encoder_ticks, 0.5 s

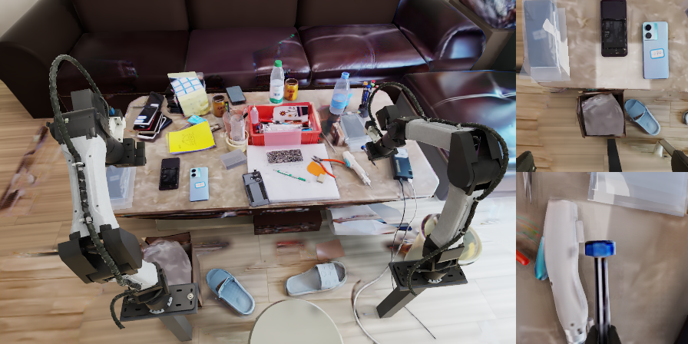R joints 7 106 76 -39 0 -3, 419 -353 83, 36 4 -93, 15 -99 2, 8. L joints 13 77 98 -85 5 11, 270 445 313, 45 1 -89, 0 -100 -1, 93. Camera -296 152 901, 64 -7 -76, -10 -99 0
2124,3253,2908,1610,2052,2019,8,2191,2922,3165,1081,2106,2176,93

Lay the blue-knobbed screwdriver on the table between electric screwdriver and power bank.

2026,3310,2896,1672,2003,1925,0,2191,2922,3165,1081,2106,2176,93
